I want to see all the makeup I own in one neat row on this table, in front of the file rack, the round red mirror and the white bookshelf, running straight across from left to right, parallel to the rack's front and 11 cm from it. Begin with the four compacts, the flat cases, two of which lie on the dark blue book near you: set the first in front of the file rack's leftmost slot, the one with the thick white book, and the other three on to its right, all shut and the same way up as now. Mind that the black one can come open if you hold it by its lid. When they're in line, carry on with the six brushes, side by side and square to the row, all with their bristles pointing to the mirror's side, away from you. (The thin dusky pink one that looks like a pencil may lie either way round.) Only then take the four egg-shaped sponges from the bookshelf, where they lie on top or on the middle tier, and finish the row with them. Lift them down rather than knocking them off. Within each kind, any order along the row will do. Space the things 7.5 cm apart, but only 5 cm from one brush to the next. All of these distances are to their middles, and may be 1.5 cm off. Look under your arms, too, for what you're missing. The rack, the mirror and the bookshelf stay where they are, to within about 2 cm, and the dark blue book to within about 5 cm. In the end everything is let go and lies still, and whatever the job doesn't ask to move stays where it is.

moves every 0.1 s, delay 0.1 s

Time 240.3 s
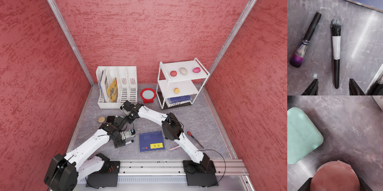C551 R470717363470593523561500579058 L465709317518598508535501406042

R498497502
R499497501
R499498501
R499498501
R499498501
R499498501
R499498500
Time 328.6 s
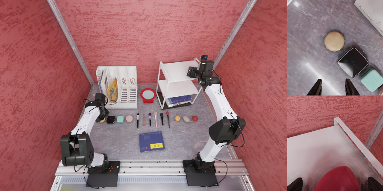C551 R592628414520539590597503477088 L419694355473593525569501572032

R503502502
R503502502
R503502502
R503502502
R502502502
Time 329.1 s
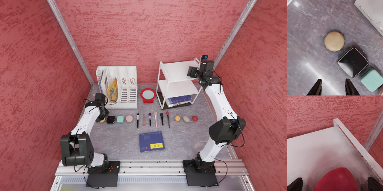C551 R593628415520539590597503477088 L419694355473593525569501572032

R500502501
hold
hold
hold
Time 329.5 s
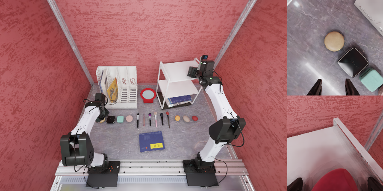C551 R593629415520539590597502478088 L419694355473593525569501572032

R500500500499500500460
R500500500499500500460
R500500500499500500460
R500503499499500500471
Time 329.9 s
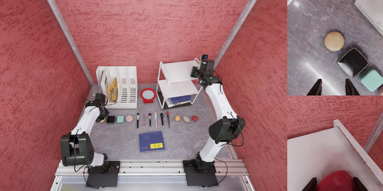C551 R593628416520538590597503478045 L419694355473593525569501572032

R500504498498500500480
R500504499498500500482
R500501498498500500482
R500497498498500500482
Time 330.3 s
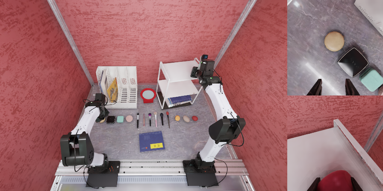C551 R593628415520539590597502478039 L419694355473593525569501572032

R498492486
R496488474500501500490
R492489454
R488486436
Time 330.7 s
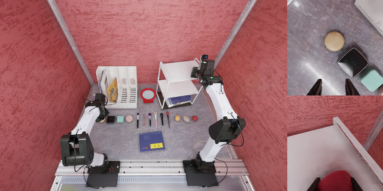C551 R593628413520541589597502478039 L419694355473593525569501572032

R486490428504498501490
R486493431506496501490
R502515447507493501490
R513532463508489500490
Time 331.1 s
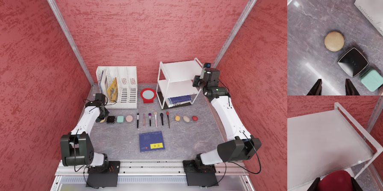C551 R589629391517542589598501481039 L419694355473593525569501572032

R524552475507487500490
R529558482507485499490
R527554484509483498490
R524548485511481496490
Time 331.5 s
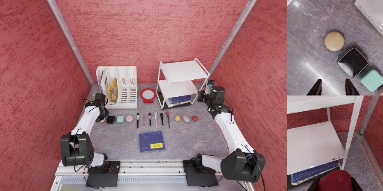C551 R601653380510546588599503487039 L419694355473593525569501572032

R524545485512481495490
R524546486513481494490
R526550487511481493490
R527557488509482493490
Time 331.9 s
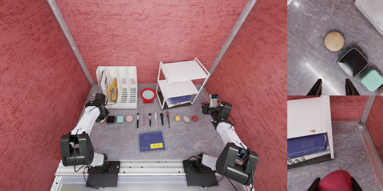C551 R614676372501545589600503497039 L419694355473593525569501572032

R524556490508485493490
R520553492509487493490
R510548496509490494490
R503544499508493495490
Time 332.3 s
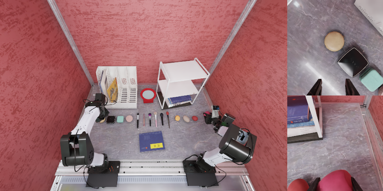C551 R625702367494546588600504505039 L419694355473593525569501572032

R496531500506495497490
R494519501505496498490
R496503501505497498490
R496497501504498498490
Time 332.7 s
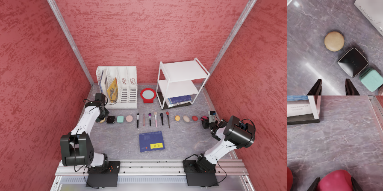C551 R625715367491545589600503508039 L419694355473593525569501572032

R495497499502498499490
R495499497
R494500497
R494500497
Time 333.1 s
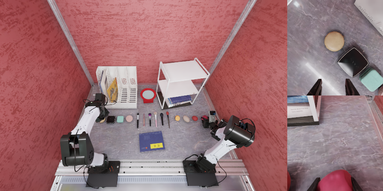C551 R626715367491544589600502509039 L419694355473593525569501572032

R495500497
R496499499
R498498500
R499498500
